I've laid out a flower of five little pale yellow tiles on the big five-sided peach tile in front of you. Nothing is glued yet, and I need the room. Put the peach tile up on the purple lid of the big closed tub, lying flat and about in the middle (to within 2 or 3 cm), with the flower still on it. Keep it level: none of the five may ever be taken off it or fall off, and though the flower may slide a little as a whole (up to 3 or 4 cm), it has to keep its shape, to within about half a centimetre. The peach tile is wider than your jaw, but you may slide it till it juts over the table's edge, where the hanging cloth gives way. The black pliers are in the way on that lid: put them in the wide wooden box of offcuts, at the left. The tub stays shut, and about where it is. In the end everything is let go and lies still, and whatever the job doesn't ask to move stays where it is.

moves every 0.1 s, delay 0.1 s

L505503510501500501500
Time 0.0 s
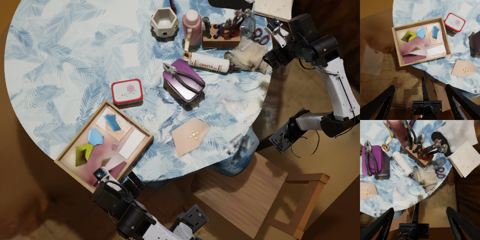C579 R579770367467588535574501568095 L446770253468588535577502564095

L510505519502499502500
L516509530503498503500
L517507533504496504500
L516506534506494505500
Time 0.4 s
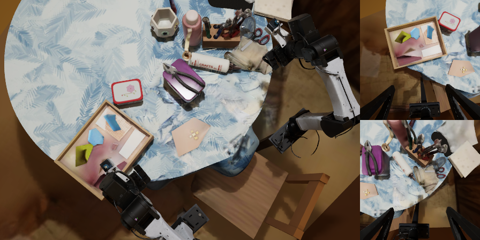C579 R579770367467588535574501568095 L452774262470588537580502560095

L506501522505493505500
L505502522505492505500
L506502526506492505500
L513506533505493505500
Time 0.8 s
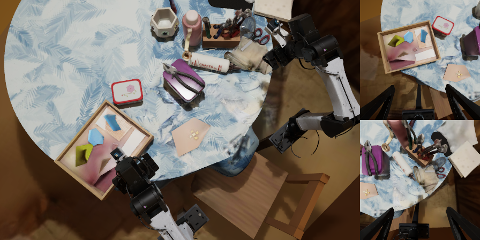C579 R579770367467588535574501568095 L457776271466585540579502561095

L508504525504494504500
L505505526504492505500
L505508529504492505500
L511511535504493505500
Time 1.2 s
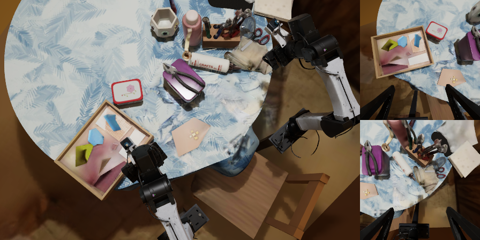C579 R579770367467588535574501568095 L463778281463582543578503562095

L506508527504494504500
L504507527504493504500
L506507529505492505500
L511509536505493505500
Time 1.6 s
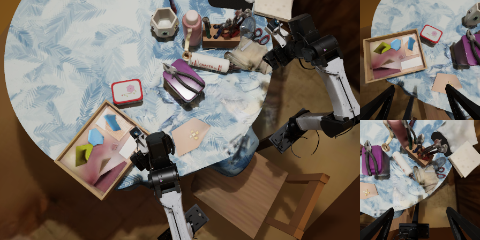C579 R579770367467588535574501568095 L468781290460580545577503564095

L508507528504495504500
L505506527504494505500
L506505529505493505500
L511506536505494506500
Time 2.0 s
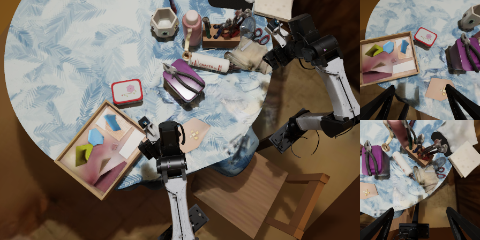C579 R579770367467588535574501568095 L473785300457578546576503565095

L509503530505495505500
L506499531506494505500
L507496532508494505500
L510498539508494506500
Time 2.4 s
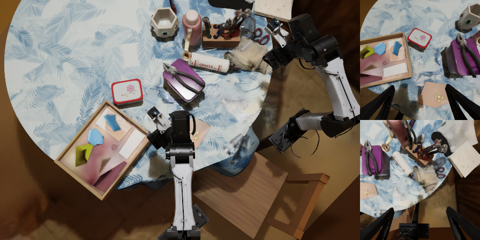C579 R579770367467588535574501568095 L478789310455576547575504566095

L509500530506495505500
L508502530505495505500
L508500532506495505500
L511500539507495506500
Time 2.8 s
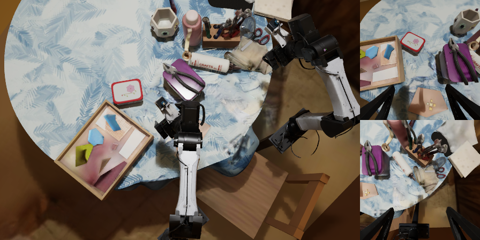C579 R579770367467588535574501568095 L484792318453573549574504567095

L508501530505495505500
L510504528505496505500
L509504529505495505500
L511505536506495506500
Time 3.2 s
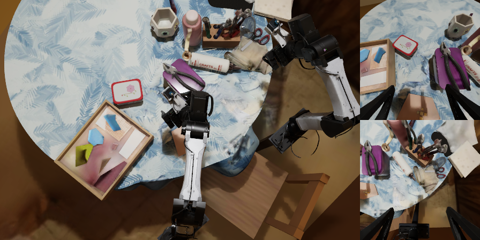C579 R579770367467588535574501568095 L489795329450570551573503568095

L507505529504495505500
L509509528503496505500
L509509528503496504500
L512510534504496505500
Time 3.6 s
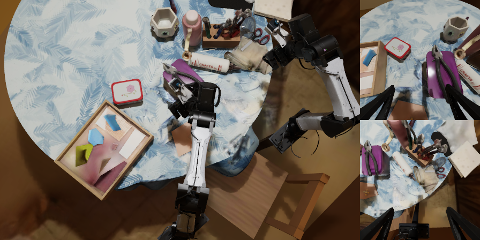C579 R579770367467588535574501568095 L494798340448567553572503569095

L508510525503496504500
L509513522502496504492
L506511520502496504492
L506509522502496504500
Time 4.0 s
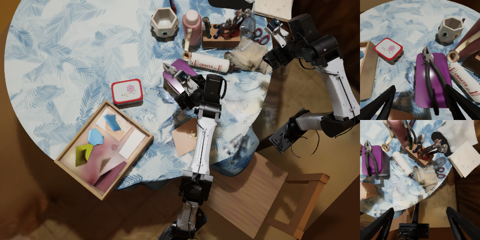C579 R579770367467588535574501568095 L499803349446565554572501570087

L505511517501497504500
L504512512499497504500
L501509506499497504500
L499506506499497504500
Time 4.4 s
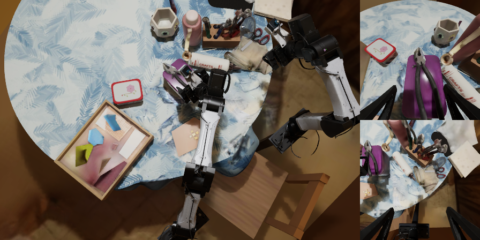C579 R579770367467588535574501568095 L502806354446563555571500570087

L498506504498497504500
L499506505499497503500
L499509504498497503500
L500510502497498504500
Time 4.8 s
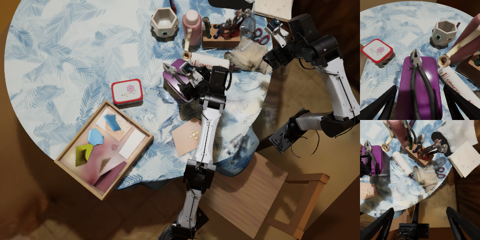C579 R579770367467588535574501568095 L503806357445563555571500571087

L500510503498498504500
L498508501498498504500
L497506499498498504500
L496503499498498503500
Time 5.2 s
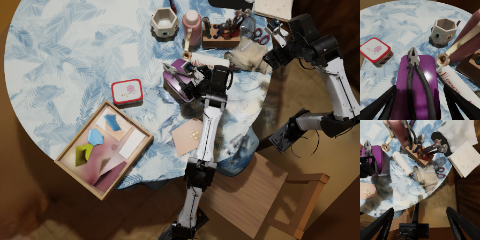C579 R579770367467588535574501568095 L504808358445563555571501570087

L496502499498498503500
L496503499498498503500
L496505498498498503500
L496507497497498503500
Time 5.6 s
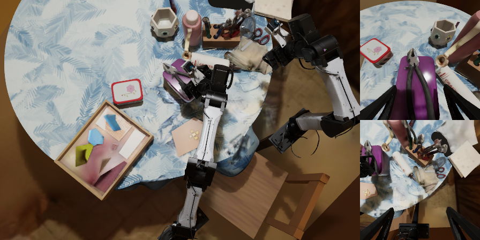C579 R579770367467588535574501568095 L504807358445562556571500570087

L496507497497498503500
L496507497497498503500
L496507497498498503500
L496507498498498503500
L496506498498498503500
L496506498498498503500
L497506498498498503500
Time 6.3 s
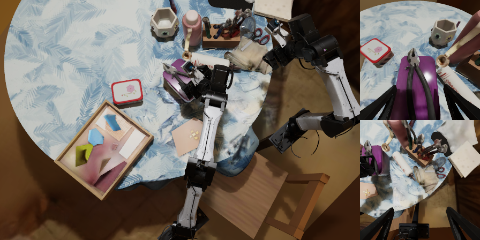C579 R579770367467588535574501568095 L504808358444562555571501571087

L497505498498498503500
L497503498498498502500
L497502498
L497502498
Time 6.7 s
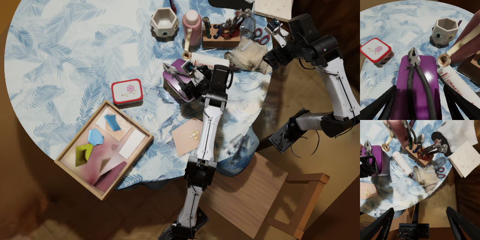C579 R579770367467588535574501568095 L504809358444562554570502571087

L497502498
L497502498
L497502498
L497502499
L498502499
L498502499
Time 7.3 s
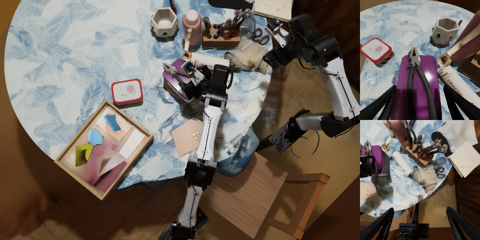C579 R579770367467588535574501568095 L504809358444563554570502571087

L498502499
L498502499
L498502499
L495509501
L492516503500497502500
L490522504500496502495
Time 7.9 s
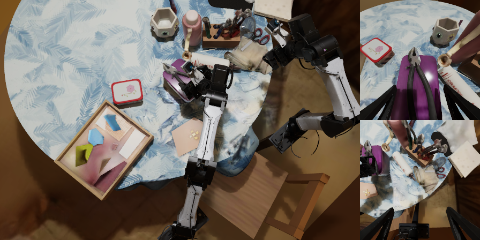C579 R579770367467588535574501568095 L503809358443562554570502571087

L489528505499496502495
L489528503498496502500
L489524502499497502500
L489519501499497501500
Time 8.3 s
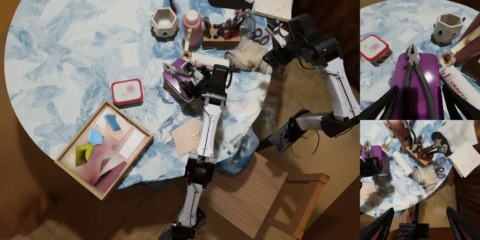C579 R579770367467588535574501568095 L503815360442562553569503572083

L490516501
L492511502501498501460
L493509501500498501460
L493509500500499501460
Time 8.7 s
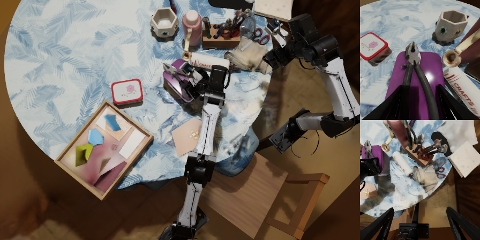C579 R579770367467588535574501568095 L501818360441562552568503574057

L495508500499499500460
L495509500499499500460
L495509500499499500460
L495500499499500500490
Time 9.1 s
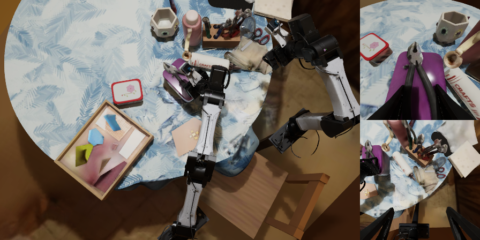C579 R579770367467588535574501568095 L501818360441562552568503574057

L495491499
L491478495499503500490
L488465491499505500490
L486460489500506500490
L484456487501506500490
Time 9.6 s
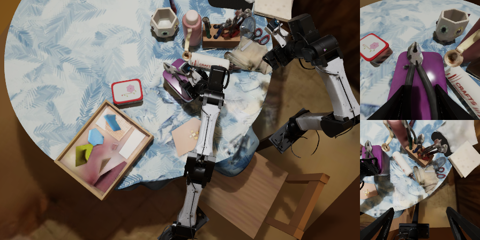C579 R579770367467588535574501568095 L500817358443564551570506571057

L487457492504504500490
L492459498507503500490
L497463502508502500490
L498466503508501500490
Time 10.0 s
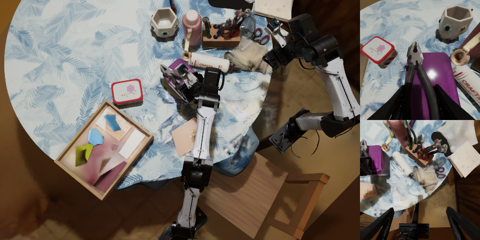C579 R579770367467588535574501568095 L497815356444566550572509569057

L498466503508501500490
L497466503508500500490
L497466503508500500490
L498466503509500500490
L497466503509500500490
L497466503509500500490
L497466503509500500490
L497465503509500500490
L498465503509500500490
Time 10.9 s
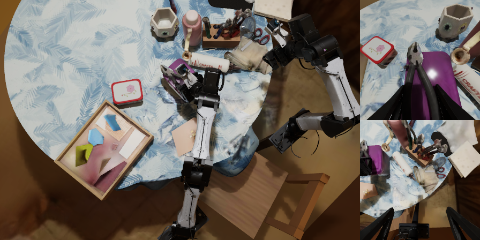C579 R579770367467588535574501568095 L498815355444566551573509568057

L498467503508500500490
L497470503507500500490
L498472502507500500490
L497472502507500500490
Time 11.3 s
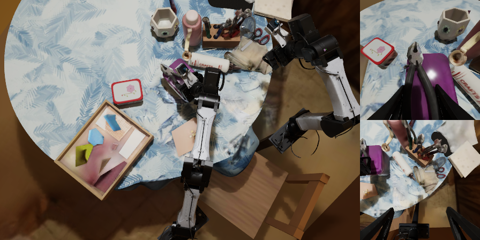C579 R579770367467588535574501568095 L498813356445565552573508568057

L497472502507500500490
L497472502507500500490
L497472502507500500490
L497472502507500500490
L497472502507500500490
L498472502507500500490
L497473502507499500490
L497475502506499500490
L498479502505499500490
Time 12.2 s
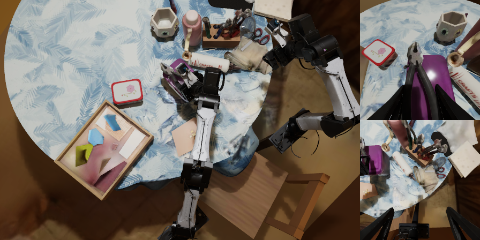C579 R579770367467588535574501568095 L498811356445564553573507568057

L497482502505499500490
L497482502505499500490
L497482502505499500490
L497482502505499500490
L497482502505499500490
L498483502504499500490
L498486502504499500490
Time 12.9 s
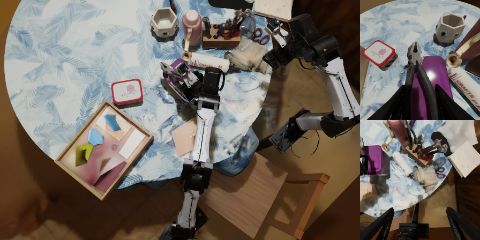C579 R579770367467588535574501568095 L498809356445564554573506568056

L498491501
L498493502
L498495501
L498496501
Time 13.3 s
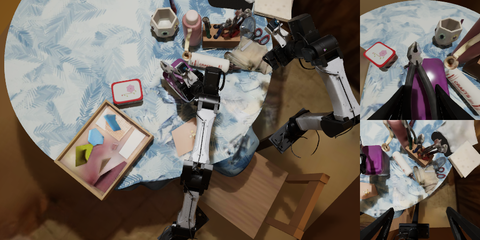C579 R579770367467588535574501568095 L498807356445563555573504568056

L498496501
L498496501
L498496501
R497502494501497498500 L492496495501503500490
R494504488502495497500 L486497489501507500490
R490508477504490495500 L477498479501513500490
R489508470506487493500 L472496478502518500490
R492504474507489495500 L479494486503517499490
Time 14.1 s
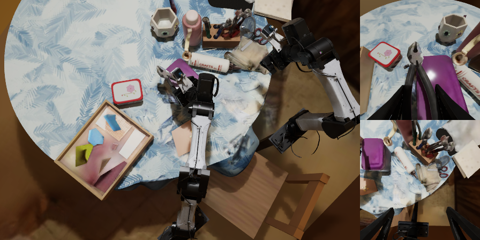C579 R576774361469590532567497574095 L490809347449565557578507563056

R494503476509489495500 L483494491504520499490
R495507476510488494500 L486496492505523499490
R495507478509489494500 L490503490503522499490
R496507478510488495496 L486502487502523499490
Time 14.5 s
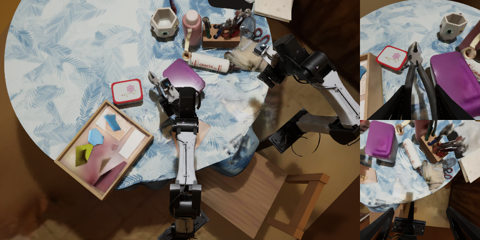C579 R573777350469590532554489584095 L481808338458565564586506550056

R497507480511488495500 L485498488503525498490
R498507482510489496500 L490499490503524498490
R499506482511489496500 L489498488504525499490
R499507483513488497500 L489499487504527499490
